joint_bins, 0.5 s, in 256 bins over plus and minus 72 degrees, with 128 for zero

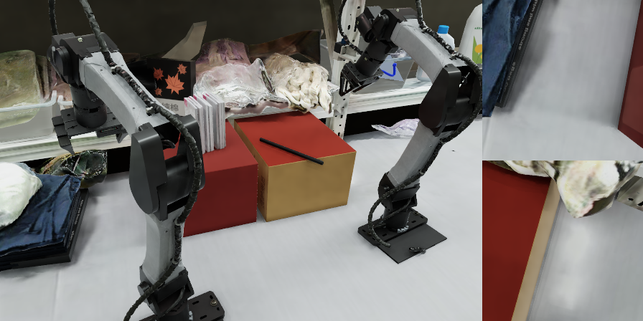R joints -11 72 92 -80 -7 -14, 268 -341 299, 50 3 -87, 8 -100 2, 48. L joints 14 77 98 -84 6 11, 272 359 305, 47 0 -88, 2 -100 0, 93. Camera -494 426 687, 75 -41 -52, -48 -88 0

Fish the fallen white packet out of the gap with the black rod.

128 106 108 141 113 102 111 128 128 128 128 128 128 255
